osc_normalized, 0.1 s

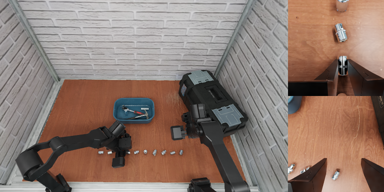R 251 -274 154, 43 5 -90, 12 -99 0, 48. L 200 24 17, 2 -49 -87, -100 -3 0, 10. Camera -115 -58 883, 63 -1 -78, 0 -100 1

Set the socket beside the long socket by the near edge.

[0.000, 0.000, 0.000, 0.000, 0.000, 0.000, -0.15, -0.002, -0.002, 0.001, 0.000, 0.000, 0.000, 0.40]
